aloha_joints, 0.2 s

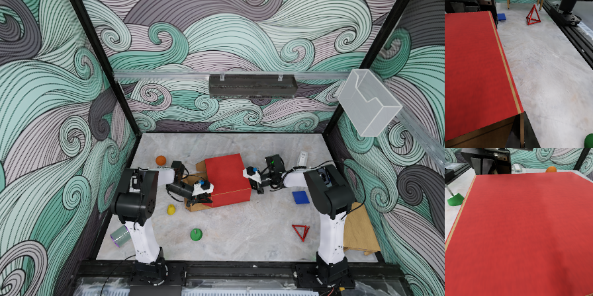R joints 20 120 62 3 -59 -51, 355 -22 59, 1 91 -42, 100 1 2, 0. L joints -7 108 56 -40 57 89, 273 130 63, -12 -84 -53, -99 11 6, 3. Camera -122 68 884, 65 1 -76, 1 -100 0
[-0.118, 1.886, 0.975, -0.707, 0.997, 1.560, 0.03, 0.348, 2.098, 1.090, 0.053, -1.024, -0.892, 0.00]

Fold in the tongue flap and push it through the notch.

[-0.135, 1.878, 0.972, -0.656, 1.000, 1.546, 0.00, 0.381, 2.096, 1.078, 0.058, -1.093, -0.889, 0.00]
